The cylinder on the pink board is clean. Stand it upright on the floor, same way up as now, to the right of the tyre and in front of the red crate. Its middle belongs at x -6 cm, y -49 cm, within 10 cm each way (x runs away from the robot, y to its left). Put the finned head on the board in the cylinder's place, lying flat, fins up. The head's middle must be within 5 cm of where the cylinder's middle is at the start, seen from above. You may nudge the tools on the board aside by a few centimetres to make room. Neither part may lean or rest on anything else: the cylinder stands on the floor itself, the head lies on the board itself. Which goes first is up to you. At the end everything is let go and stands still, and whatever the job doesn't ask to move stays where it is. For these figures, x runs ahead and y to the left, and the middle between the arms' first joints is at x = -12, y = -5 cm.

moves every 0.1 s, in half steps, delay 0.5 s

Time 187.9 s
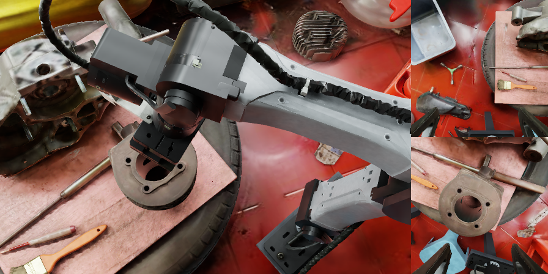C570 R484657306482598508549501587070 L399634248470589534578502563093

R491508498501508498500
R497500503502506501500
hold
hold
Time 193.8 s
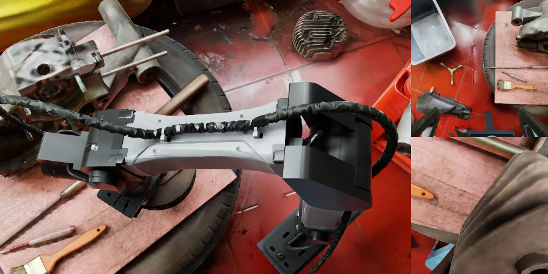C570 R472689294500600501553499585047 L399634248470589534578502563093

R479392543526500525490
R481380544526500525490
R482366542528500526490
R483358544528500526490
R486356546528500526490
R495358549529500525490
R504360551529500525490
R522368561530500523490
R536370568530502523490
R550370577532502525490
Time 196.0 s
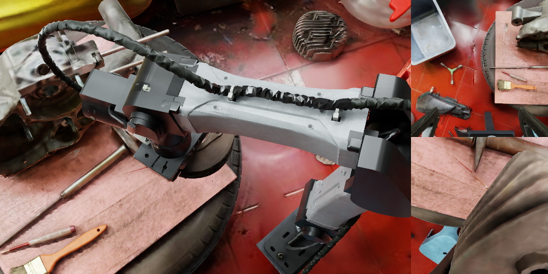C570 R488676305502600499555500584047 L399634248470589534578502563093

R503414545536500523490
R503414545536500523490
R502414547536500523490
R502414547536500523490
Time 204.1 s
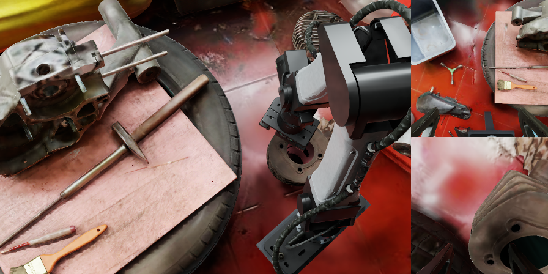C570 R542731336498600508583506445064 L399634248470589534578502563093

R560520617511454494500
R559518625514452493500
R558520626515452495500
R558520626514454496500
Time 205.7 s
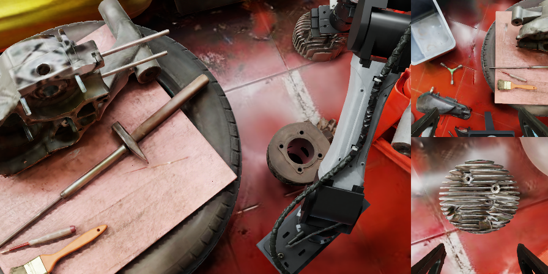C570 R576735403501597526600498504082 L399634248470589534578502563093

R497510503500496506500
R497510503500496506500
R497508503500496506500
R497508503500496506500
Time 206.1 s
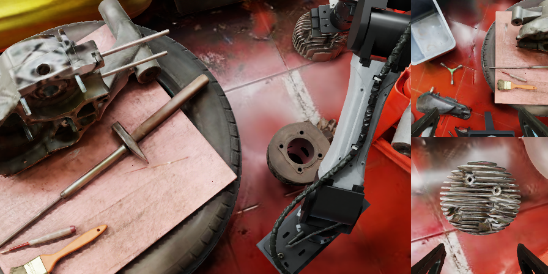C570 R576735403500597525600498506082 L399634248470589534578502563093

R497510503500496506500
R497510503500496506500
R497508503500496506500
R497508503500496506500
R497508503500496506500
R497508503500496506500
R497508503500496506500
R497508503500496506500
R499504502
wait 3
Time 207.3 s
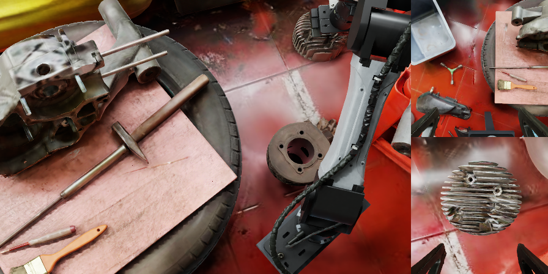C570 R576735403499597525600499507082 L399634248470589534578502563093

R499502507497494500500
R499504510494486500500
R498508517489474498500
R495512515483464496500
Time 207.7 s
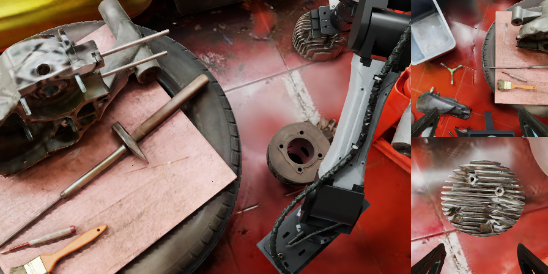C570 R576736403497597525600501508082 L399634248470589534578502563093

R492516512478458495500
R488520505475452495500
R487524497473452495500
R487524491471454494500
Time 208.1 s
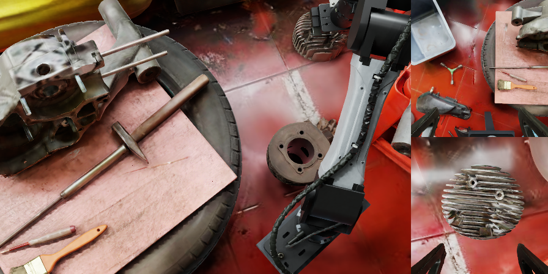C570 R576736405497597524599500512082 L399634248470589534578502563093

R483526483474464496500
R480526480477472496500
R481530479483482496500
R485534484487488497500
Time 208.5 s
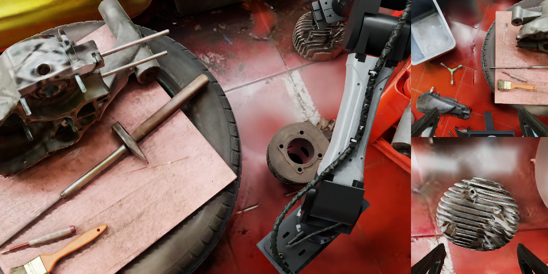C570 R578737412495598518595499530082 L399634248470589534578502563093

R486538488490492497500
R490538494493496496500
R491528495495496496500
R488532490494496498500
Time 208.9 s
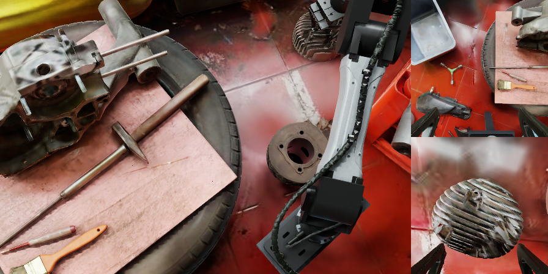C570 R577741413494599510589501545082 L399634248470589534578502563093

R488538487493498496500
R489542485491498498500
R490540484491498498500
R495536485493500496500
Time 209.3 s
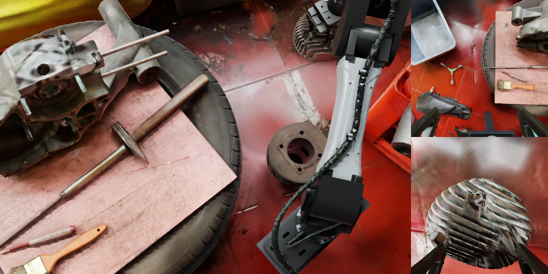C570 R577744413494600508588502547082 L399634248470589534578502563093

R496530486493500496500
R500530487493502496500
R499532486493502496500
R500530484493502496500
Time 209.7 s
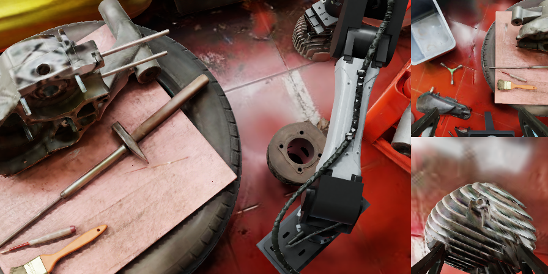C570 R575747414493599508587502549082 L399634248470589534578502563093

R500528484493502496500
R500528484493502496500
R500528484493502496500
R500528484493502496500
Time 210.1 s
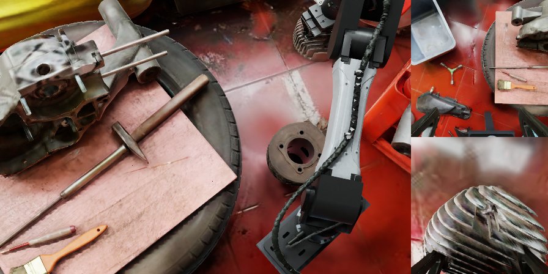C570 R574749414493599508587502550082 L399634248470589534578502563093

R500528484493502496500
R499528483493502496500
R500528484494502495500
R500528484494502495500
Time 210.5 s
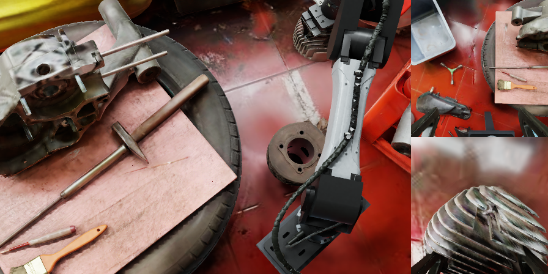C570 R574749414493599507587502550082 L399634248470589534578502563093

R500528484494502495460
R500528484493502496460
R499528483493500496460
R499526483494500498460
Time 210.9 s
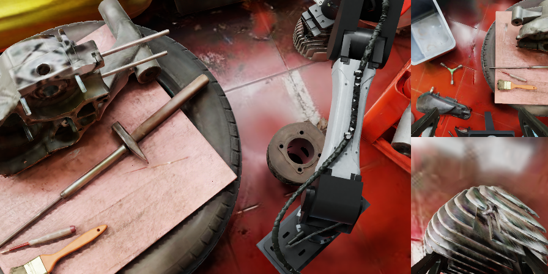C570 R574749414493600507587503550082 L399634248470589534578502563093

R497528482494500498460
R493506481494500498490
R490486478494500498490
R485446474494498498490
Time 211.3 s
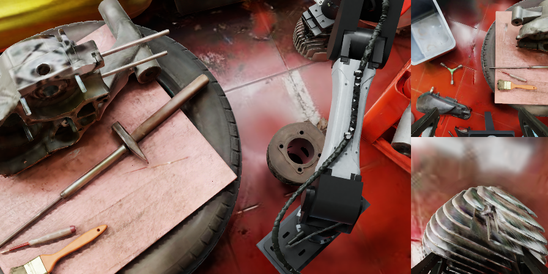C570 R575749414493600507587502549079 L399634248470589534578502563093

R482404472494498498490
R476362469494498498490
R471318478500496497490
R464284490508494497490
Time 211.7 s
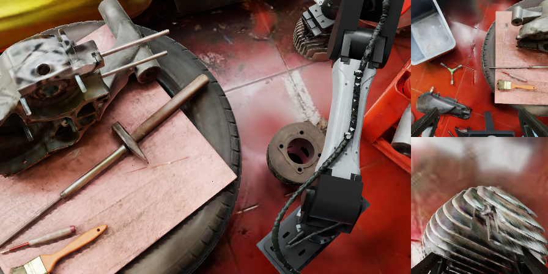C570 R575749414494599508587502549079 L399634248470589534578502563093

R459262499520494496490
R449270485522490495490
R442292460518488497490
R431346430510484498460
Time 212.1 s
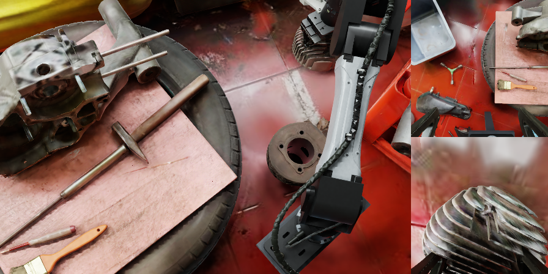C570 R573747405493600499587507549079 L399634248470589534578502563093

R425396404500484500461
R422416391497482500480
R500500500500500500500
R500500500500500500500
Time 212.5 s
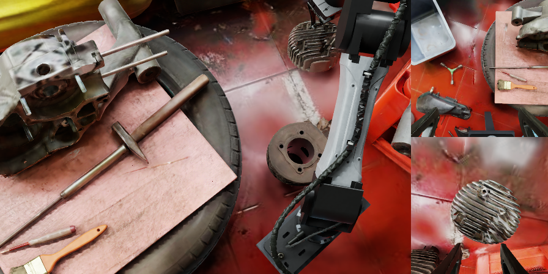C570 R567719402494600503585503553042 L399634248470589534578502563093

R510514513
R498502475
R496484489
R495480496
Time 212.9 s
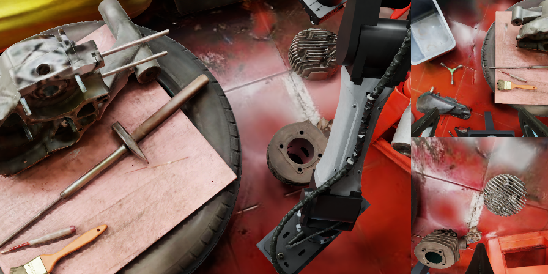C570 R556702387494600502580504560000 L399634248470589534578502563093

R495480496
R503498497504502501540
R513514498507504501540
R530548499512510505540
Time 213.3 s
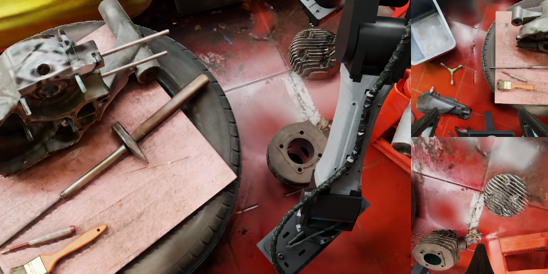C570 R558707390494600502581504558000 L399634248470589534578502563093

R546570505516514506540
R553584512520516507536
R550590519522516508517
R534574522522510508500
R523554525520508507500
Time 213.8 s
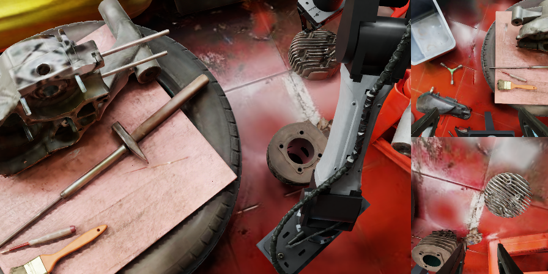C570 R559711388494600502582504557047 L399634248470589534578502563093

R512522526517504504500
R502502523513500503500
R497494513509500502500
R495496506505500504500
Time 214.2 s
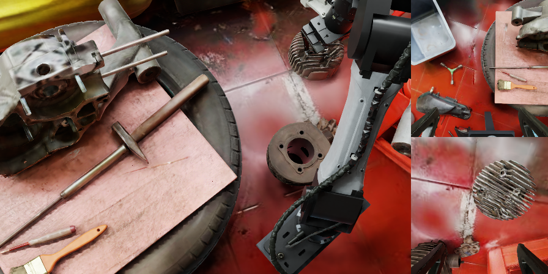C570 R567725386492599507587504550082 L399634248470589534578502563093

R494496500
R493496499
R494496498
R494496498
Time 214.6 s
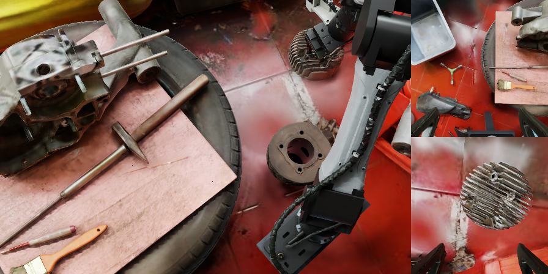C570 R570730389491599514588501547082 L399634248470589534578502563093

R494496498
R494496498
R494496498
R496496499
R497494500
R499494502
R500494500
R500494500
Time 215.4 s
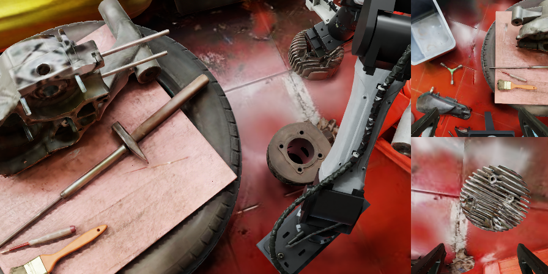C570 R570730390490598515588502547082 L399634248470589534578502563093

R502494501
R500494503
R502492504
R502492504
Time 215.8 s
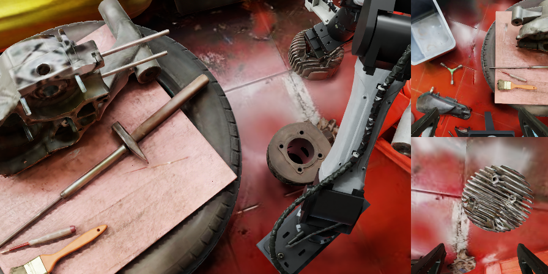C570 R569730389489598514588503548082 L399634248470589534578502563093

R502492504
R502494504
R502494504
R502492504
R502492504
R504506517495498496500
R508518528489498491500
R511540546479496485500
R513556546469496478500
R506556526469496481500
R499546502472496484500
R501536480478498489500
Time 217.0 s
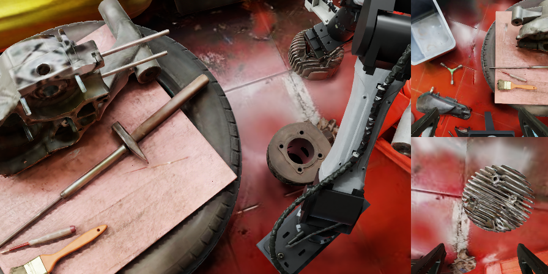C570 R570730390489598514588503548082 L399634248470589534578502563093

R505532485485500493500
R502532491491500492500
R501534496494500495500
R501524498495500493500
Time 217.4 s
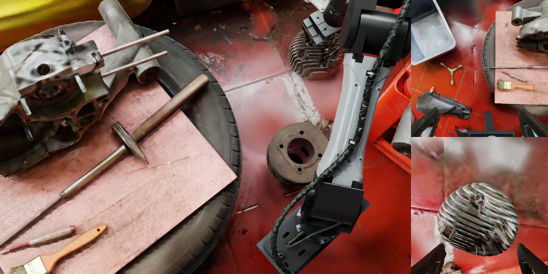C570 R572739401496600507587501549082 L399634248470589534578502563093

R503522503498500493500
R504524501498500493500
R504528501498500493500
R503524500497500495500
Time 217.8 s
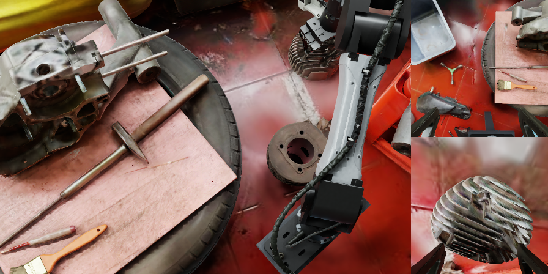C570 R572744399497600500587503550082 L399634248470589534578502563093

R503524497497502495500
R504524498497502495500
R505526497497500495500
R504528495495500493500
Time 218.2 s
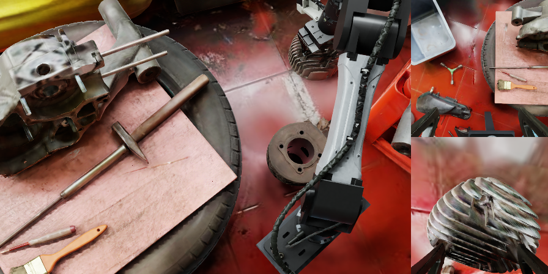C570 R571747399497600500587503550082 L399634248470589534578502563093

R505524494495500493500
R505520494495502493500
R503520490495502493500
R503520490495502493500
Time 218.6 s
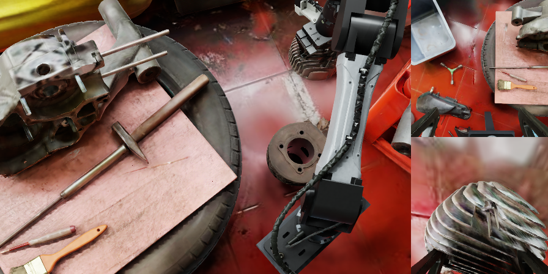C570 R571749400496600501586503550082 L399634248470589534578502563093

R505520491495502493500
R505520491495502493500
R505520491495502493500
R503520490495500493500
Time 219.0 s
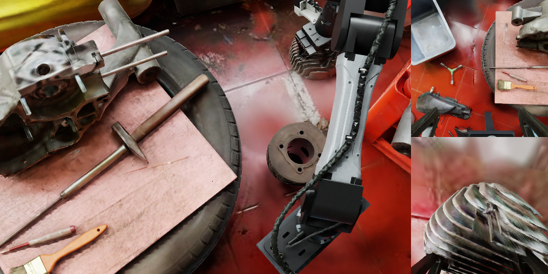C570 R571750400496600501586503550082 L399634248470589534578502563093

R503520490495502493460
R505520491495502493460
R505520488494500495460
R505520488494500495460
R502520489494500495460
R498500487494500495490
R495482488494498495490
R488448487494498495490
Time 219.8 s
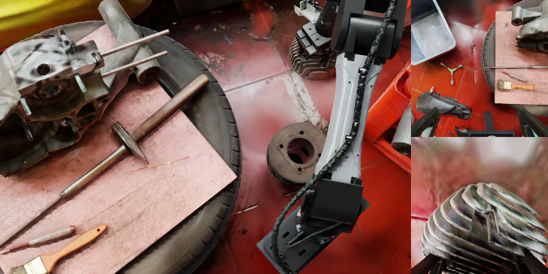C570 R571750400497600501587502550079 L399634248470589534578502563093

R482414487495498496490
R472378487495496496490
R465342491498494496490
R462314504507494495490
R464298514514494493490
R462300504515494495490
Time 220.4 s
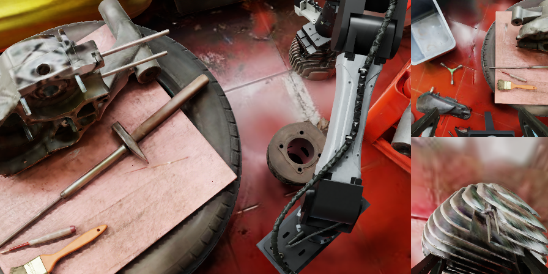C570 R571750399497600500587502550079 L399634248470589534578502563093

R459314486512494495490
R451326455507490495490
R444334436504484495490
R439338421505482497490
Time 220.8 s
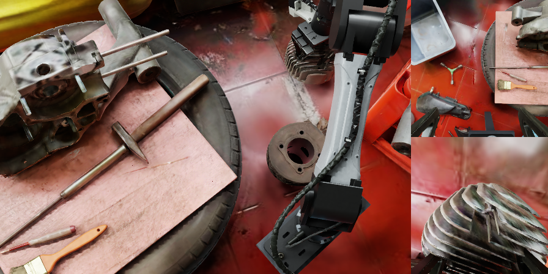C570 R566738394497600493585506552079 L399634248470589534578502563093

R436340418507480498490
R435346413510480498490
R434354411511480499490
R429370402511482499490
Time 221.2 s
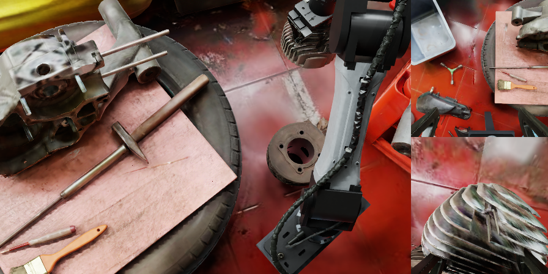C570 R559718391498600497583504555079 L399634248470589534578502563093

R426380396508482499490
R422396391508482499490
R421408390507484501490
R421422387507482501490
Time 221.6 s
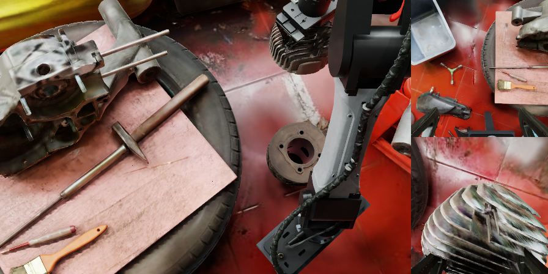C570 R549701378498600496578504563079 L399634248470589534578502563093

R420432384507482501490
R418446384507482501490
R418456384507484501490
R419466386507486501490
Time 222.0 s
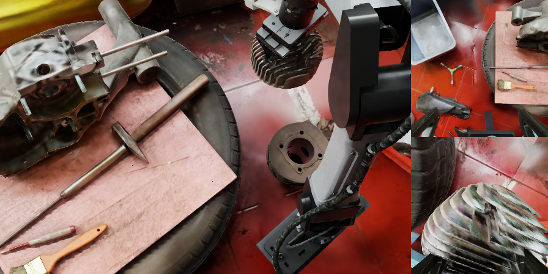C570 R536687362499600497570503572079 L399634248470589534578502563093

R422472388507488501490
R422476391507490504490
R422476394507492504490
R421476395509492505490
